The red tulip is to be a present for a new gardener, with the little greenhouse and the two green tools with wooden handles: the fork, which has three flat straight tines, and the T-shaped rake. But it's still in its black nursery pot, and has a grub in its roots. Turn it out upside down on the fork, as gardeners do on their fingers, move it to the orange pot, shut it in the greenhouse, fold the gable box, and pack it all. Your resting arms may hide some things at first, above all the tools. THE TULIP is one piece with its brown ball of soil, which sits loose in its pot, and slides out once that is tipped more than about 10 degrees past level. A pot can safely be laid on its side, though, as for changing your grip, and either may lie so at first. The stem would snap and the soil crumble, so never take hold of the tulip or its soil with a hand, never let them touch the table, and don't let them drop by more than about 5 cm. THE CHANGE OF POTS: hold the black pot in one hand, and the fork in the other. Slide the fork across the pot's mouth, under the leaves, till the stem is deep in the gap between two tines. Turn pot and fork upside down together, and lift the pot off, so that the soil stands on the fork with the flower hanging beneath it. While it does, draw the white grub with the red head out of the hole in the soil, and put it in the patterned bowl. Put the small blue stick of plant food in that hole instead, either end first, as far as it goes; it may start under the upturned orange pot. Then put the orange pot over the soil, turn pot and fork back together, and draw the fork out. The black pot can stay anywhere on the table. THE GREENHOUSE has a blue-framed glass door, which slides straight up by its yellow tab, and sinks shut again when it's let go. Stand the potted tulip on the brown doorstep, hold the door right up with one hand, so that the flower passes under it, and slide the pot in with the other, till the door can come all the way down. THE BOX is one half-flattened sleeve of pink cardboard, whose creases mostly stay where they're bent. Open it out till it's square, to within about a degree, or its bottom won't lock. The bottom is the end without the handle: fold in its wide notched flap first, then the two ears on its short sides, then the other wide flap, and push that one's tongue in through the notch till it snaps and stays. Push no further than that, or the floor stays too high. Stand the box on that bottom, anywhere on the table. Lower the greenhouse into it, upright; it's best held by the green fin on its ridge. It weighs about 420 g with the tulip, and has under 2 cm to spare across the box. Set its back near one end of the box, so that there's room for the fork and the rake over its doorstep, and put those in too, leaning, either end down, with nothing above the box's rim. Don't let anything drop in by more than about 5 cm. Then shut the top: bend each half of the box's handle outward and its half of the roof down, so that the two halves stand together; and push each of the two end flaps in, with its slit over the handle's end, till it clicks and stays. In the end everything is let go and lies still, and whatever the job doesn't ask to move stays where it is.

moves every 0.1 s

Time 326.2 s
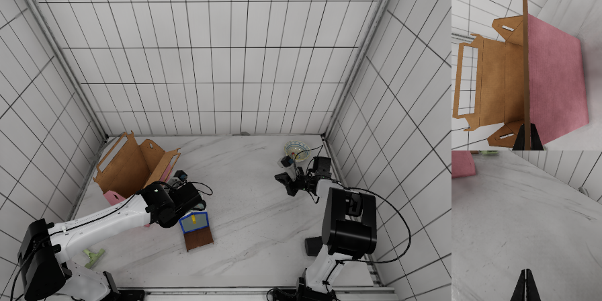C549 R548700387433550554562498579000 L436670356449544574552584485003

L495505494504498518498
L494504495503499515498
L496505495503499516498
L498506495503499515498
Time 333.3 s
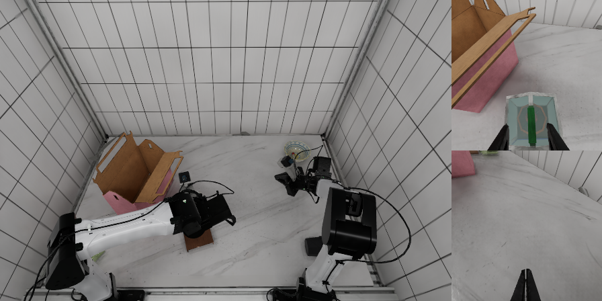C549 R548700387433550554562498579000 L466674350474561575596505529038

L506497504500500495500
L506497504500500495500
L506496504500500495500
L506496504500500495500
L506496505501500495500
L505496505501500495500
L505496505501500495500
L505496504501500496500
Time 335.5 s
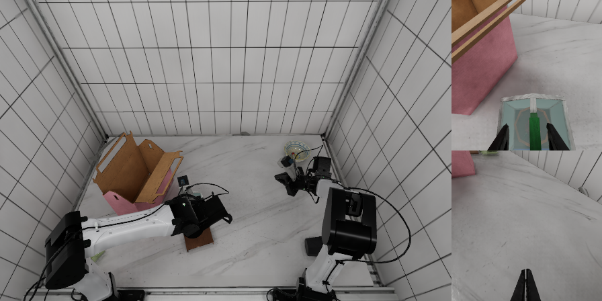C549 R548700387433550554562498579000 L464684353475561575595502530038

L504506506
L504502505
L505500503501501498500
L504500502
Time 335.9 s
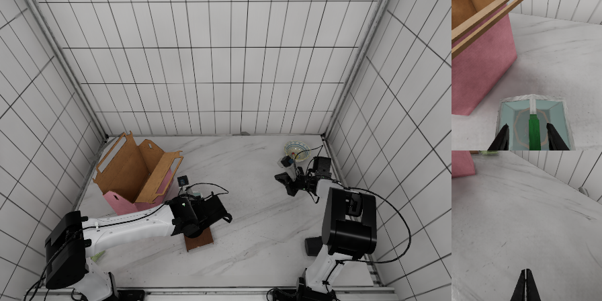C549 R548700387433550554562498579000 L464684353475561575595502530038

L504500502
L503500503
L503500503
L503500503
L504500503
L503500503
L503500503
L503500502
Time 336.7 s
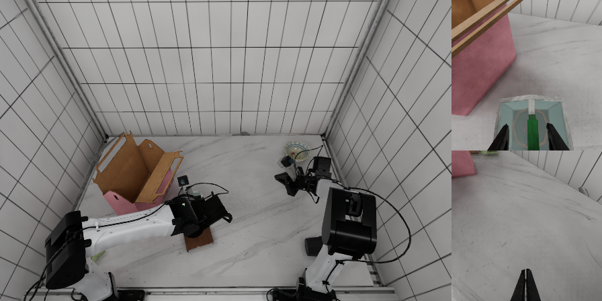C549 R548700387433550554562498579000 L464684354475561575595501530038

L503500502
L503500502
L502500502
L502500502
L502500501
L502500501
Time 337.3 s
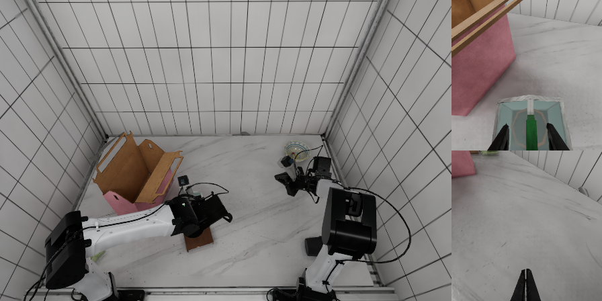C549 R548700387433550554562498579000 L465684354476561575595500530038

L502500501
hold
hold
hold
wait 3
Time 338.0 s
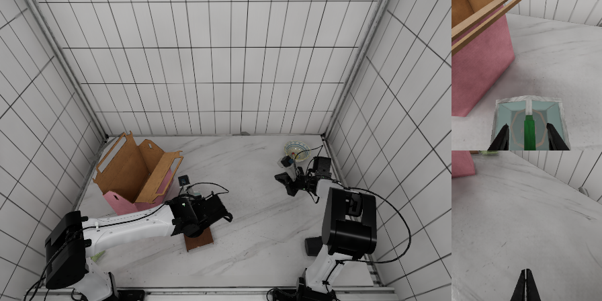C549 R548700387433550554562498579000 L465684354476561576595500530038

L500501500499500500461
L500501500499500500461
L500501500499500500483
L500501500499500500490
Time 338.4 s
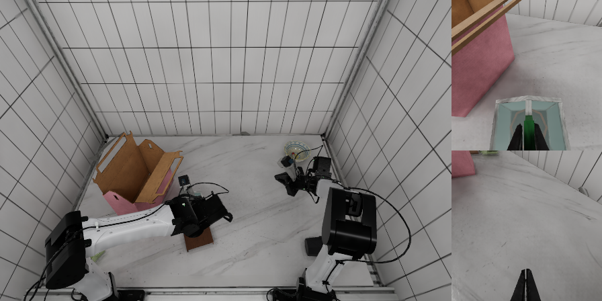C549 R548700387433550554562498579000 L465684354476561576596500530010

L500501500499500500490
L500501500499500500490
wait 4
L500498501501500500490
L500496502
L500491504504499500490
L500486506506499499490
L500485506507498499490
L500483507507498499490
L500484507507498499490
L500483507507498499490
L500484507507498499490
L500484507507498499490
L500484507507498499490
L500484507507498499490
L500484507507498499490
L500484507507498499490
L499484506507498499490
L499485505507499499490
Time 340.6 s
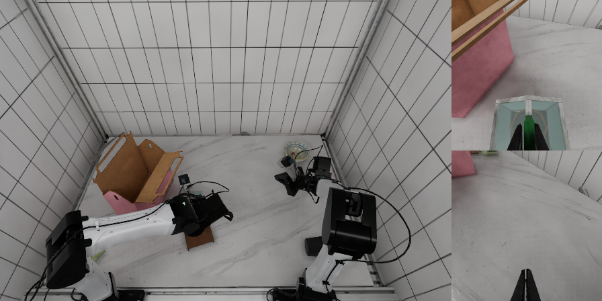C549 R548700387433550554562498579000 L465683355476560576595499530010

L498487504506499499490
L499490503505499499490
L499490503505499499490
L499490503505499499490
L499490503505499499490
L499490503504499499490
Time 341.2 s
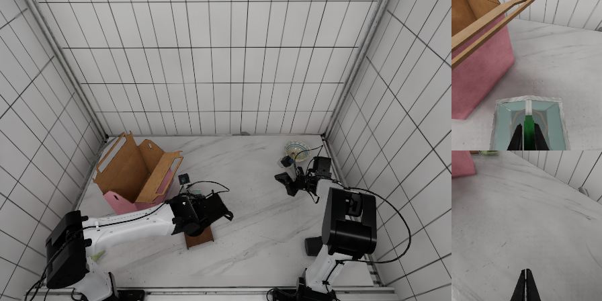C549 R548700387433550554562498579000 L465682355476559577595500530010

L499490503504499499490
L500491502504499498490
L500492502504499498490
L500492502504499498490
L500492502503499498490
L500492502503499498490
L500492502503499498490
L500492502503500498490
L500492502503500498490
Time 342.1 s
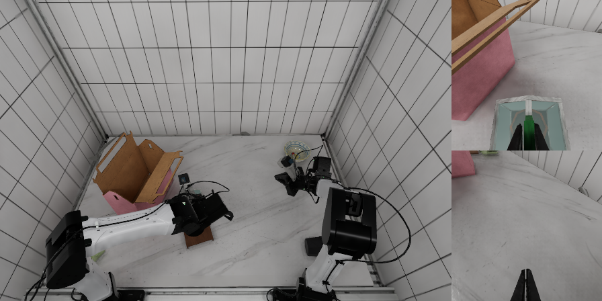C549 R548700387433550554562498579000 L465682355475558577595500530010

L500492502503499498490
L500493501503499498490
L500492501503499498490
L502490500502499498490
L504488499
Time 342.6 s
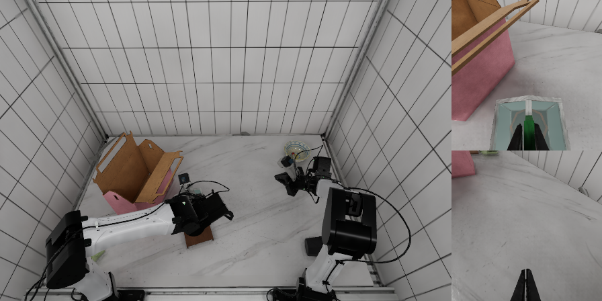C549 R548700387433550554562498579000 L465681356476558578595500530010

L508482496500500499490
L511480493498501499490
L512473491496504501490
L511468489495508501490
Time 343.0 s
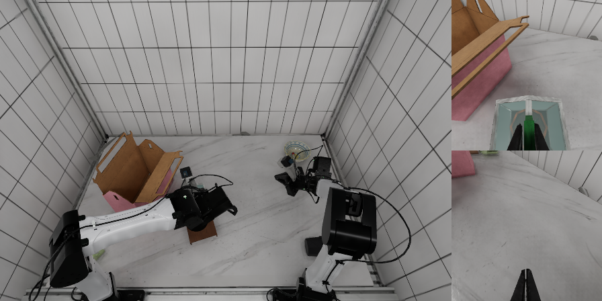C549 R548700387433550554562498579000 L469673356477558578595498530010

L508460489495512501490
L506455490496516502490
L504447490496520501490
L504439490497522500490
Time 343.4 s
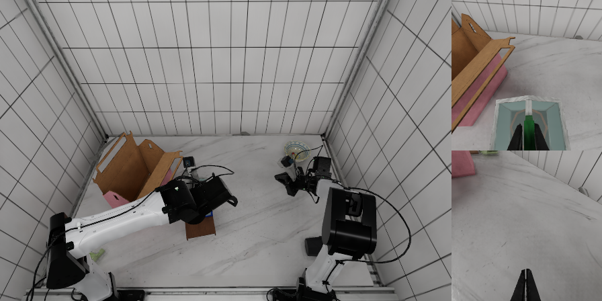C549 R548700387433550554562498579000 L471660355486559579599501517010

L504434491498523498490
L506435492498523499490
L505439493498523499490
L505442493497524500490
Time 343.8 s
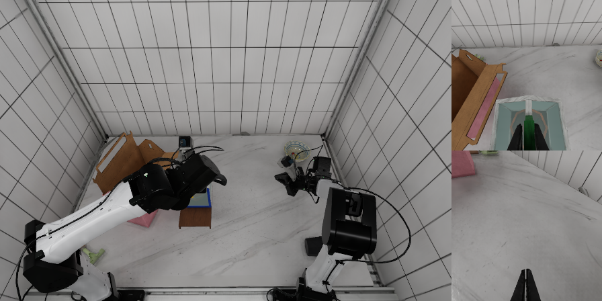C549 R548700387433550554562498579000 L472639355501559581600500498010

L503446494498523500490
L503449496498522500490
L497457502500518500490
L493463507500515500490
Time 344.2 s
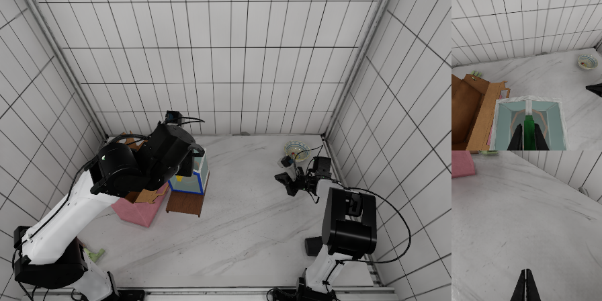C549 R548700387433550554562498579000 L468620356513556582599500485010

L485473511500512500490
L482476514501511499490
L490484510500510498490
L491489511500510496490
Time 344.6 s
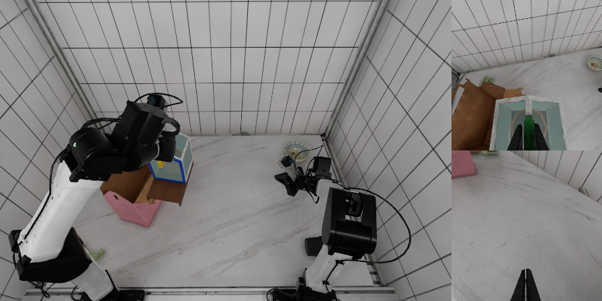C549 R548700387433550554562498579000 L457614362510557582599506484010

L489490513500511494490
L493492513500511493490
L488489515502510492490
L488485514503512491490
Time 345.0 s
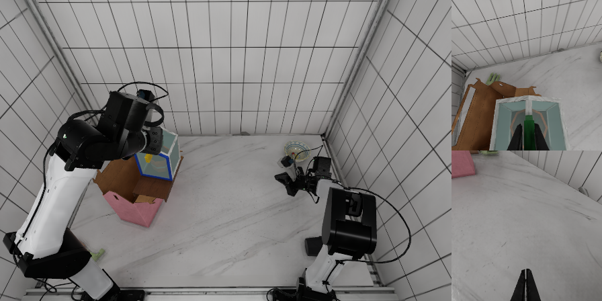C549 R548700387433550554562498579000 L448617369508562578598508484010

L493483512504512490490
L490482516506511490490
L491481517506513490490
L496480516507513489490
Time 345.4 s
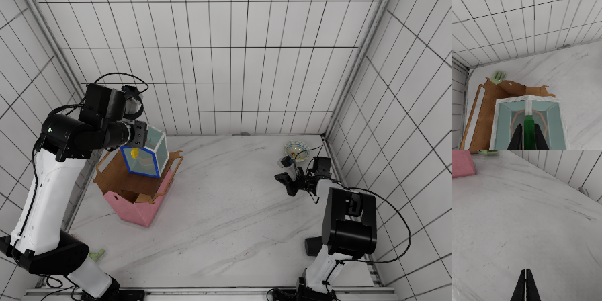C549 R548700387433550554562498579000 L436619374508566575598507484010

L492480519507512490490
L494479522508513490490
L499479522508514490490
L497487524507513492490
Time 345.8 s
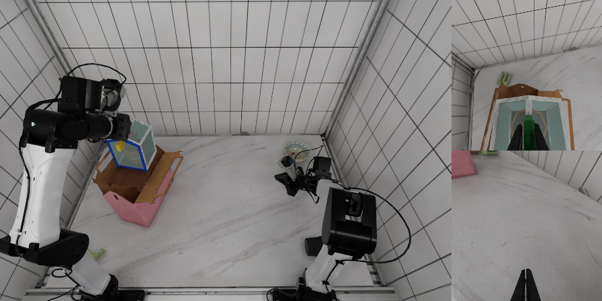C549 R548700387433550554562498579000 L425618380508565575599506484010

L500492523506514493490
L506491518506514492490
L511495518507513492490
L516496517508513492490
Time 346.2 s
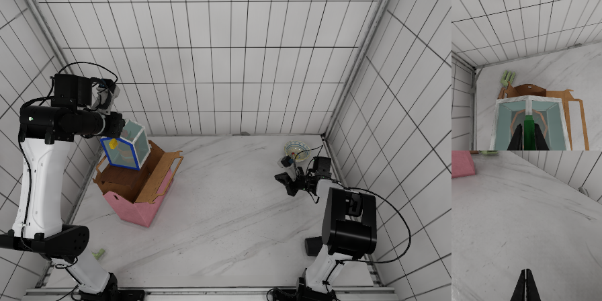C549 R548700387433550554562498579000 L420622384510568572598506482010

L517496516509512492490
L516490514512511491490
L516481512515510491490
L517474509516509491490
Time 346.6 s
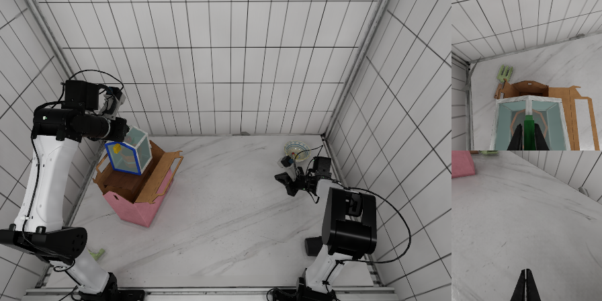C549 R548700387433550554562498579000 L419630387510572568598505480010

L518472508516509491490
L518473508516509491490
L517477508514509491490
L516478508514509491490
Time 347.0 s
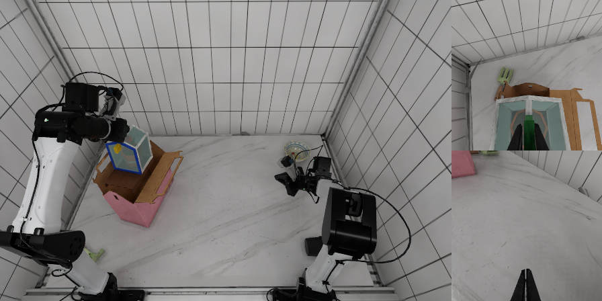C549 R548700387433550554562498579000 L418631388511571570598505480010

L516476508514509491490
L518474506514509491490
L519471505514509491490
L520469504514509491490
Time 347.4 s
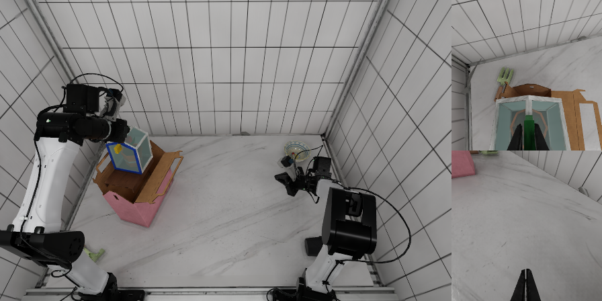C549 R548700387433550554562498579000 L418633389511571570598505480010

L519470503514509492490
L519470503513509492490
L519470503513509492490
L519470503513509492490
L519470503513509491490
L519470503513509491490
L518471503513508492490
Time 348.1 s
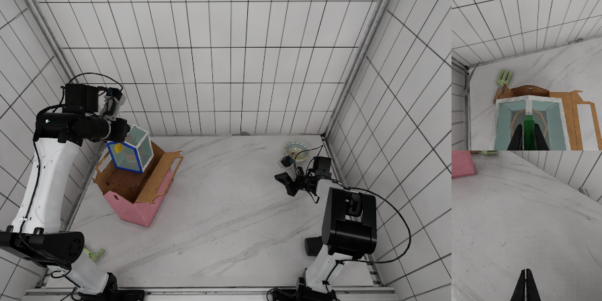C549 R548700387433550554562498579000 L419631389513569571598504479010

L517474503512508493490
L516476503511508493490
L516477504511508493490
L516478504510507493490
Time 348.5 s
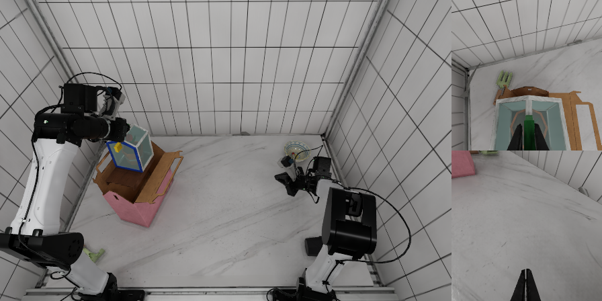C549 R548700387433550554562498579000 L419631389513568572598504478010

L516478504510507493490
L516478504510507493490
L516478504510507493490
L516478504510507493490
L516478504510507493490
L515479503510507493490
L512483503508506494490
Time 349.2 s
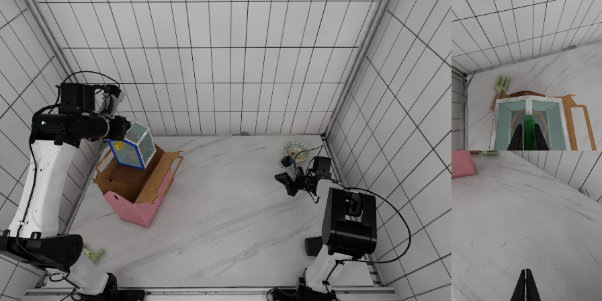C549 R548700387433550554562498579000 L421627389517564575597502476010

L509489504506504496490
L507495505503503497490
L506498505502502498490
L506498505502502498490
L506498505502502498490
L505498505502502498490
L504498505502502498490
L504498505502502498490
L505498505502502498490
L506498505502502498490
L505498505502502498490
L505498505502502498490
L504498505502502498490
L504500506502503498490
L503502507502503497490
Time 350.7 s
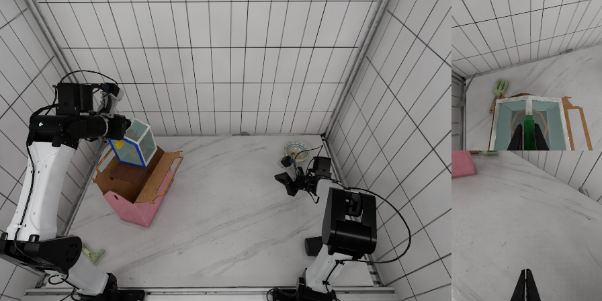C549 R548700387433550554562498579000 L421626389519563576597501474010

L502506510503504497490
L500508512503505497490
L499508513505505497490
L500505513506505497490
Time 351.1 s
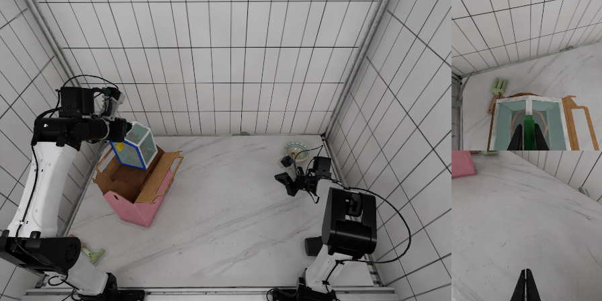C549 R548700387433550554562498579000 L420631391521564574596500473010

L503501510506505497490
L504498508506504497490
L505496507506504497490
L504497506505503498490
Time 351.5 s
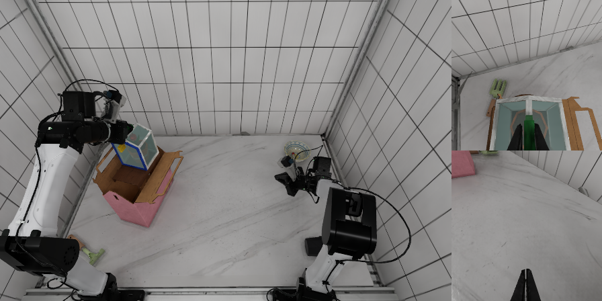C549 R548700387433550554562498579000 L420634392522563575596500472010

L504498505505503498490
L503499505504503498490
L501498503503502499490
L499495501502501500490
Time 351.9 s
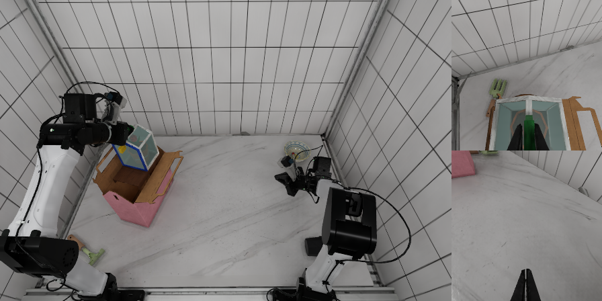C549 R548700387433550554562498579000 L419636392522563575596500472010

L499494501
L500494501
L500494501
L500494501
L500494501
L500494501
L500494501
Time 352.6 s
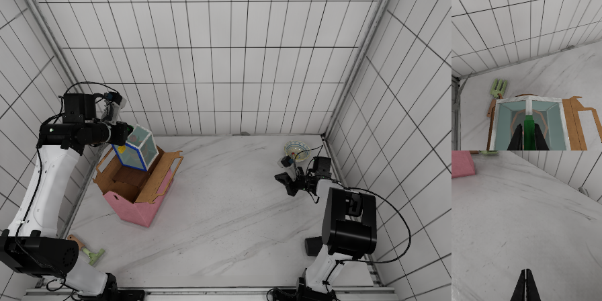C549 R548700387433550554562498579000 L419636392522563575596500472010

L501494501
L502494501
L502494501
L502494501
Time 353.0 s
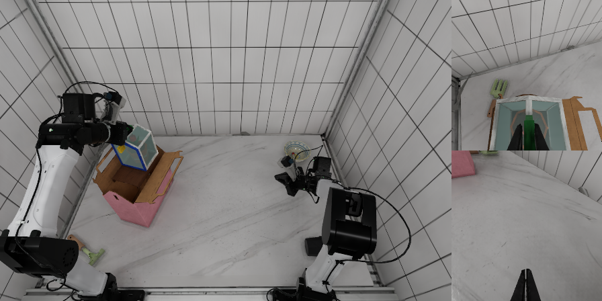C549 R548700387433550554562498579000 L419635392522562575596500472010

L502495501
L501497501
L501498501
L501498501
L501498501
L501498501
L501498501
L501497501
L501498501
L500498501
L500498501
L500498501
L500501502502500499490
L500503503
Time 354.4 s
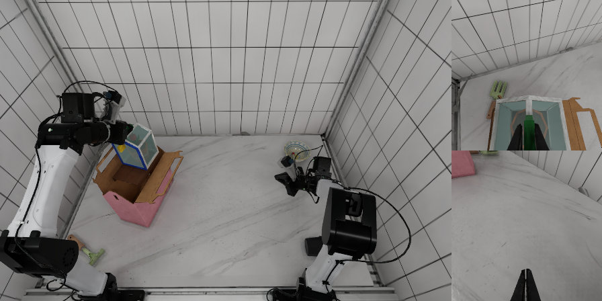C549 R548700387433550554562498579000 L419634392523561576596500471010

L500509504
L500518504
L500527504
L500531504498500499490
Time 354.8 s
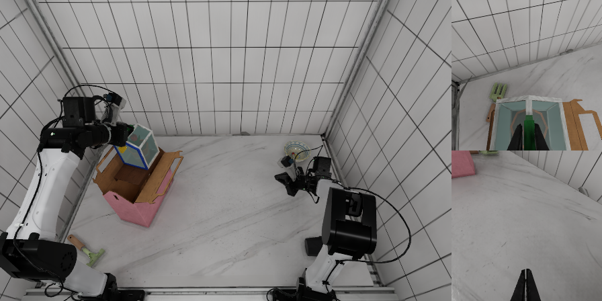C549 R548700387433550554562498579000 L419637393523560577596500471010

L500535504
L500536504
L500538504
L501539504
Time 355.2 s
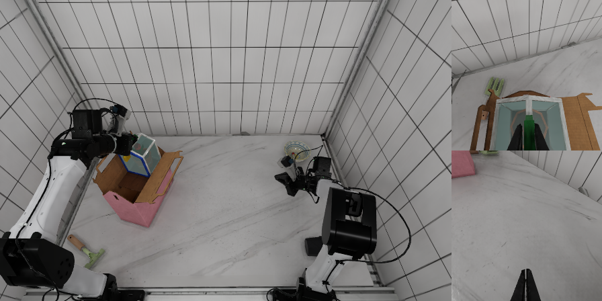C549 R548700387433550554562498579000 L419649393524561576596499471010

L501540505
L501540505
L501539506
L501538506
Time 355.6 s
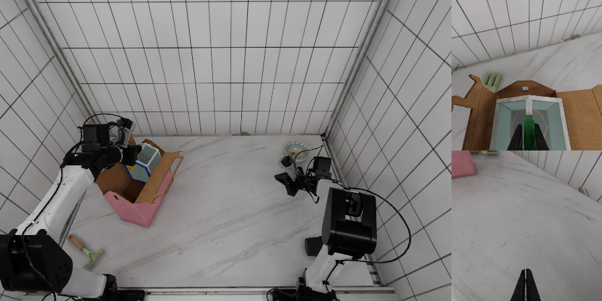C549 R548700387433550554562498579000 L419662393524562575596499471010

L501540508501499499490
L500542510500499499490
L500539511
L500538513
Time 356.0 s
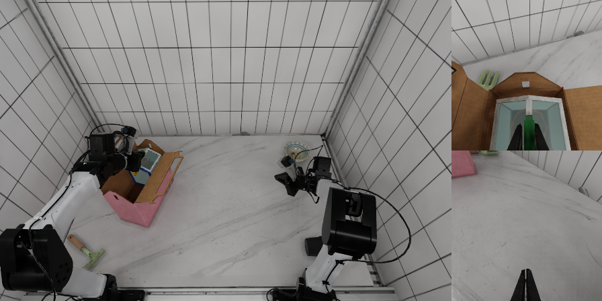C549 R548700387433550554562498579000 L419670395524560577596500471010

L500538512
L500539509497500499490
L500537505497500499490
L500536503496499499490
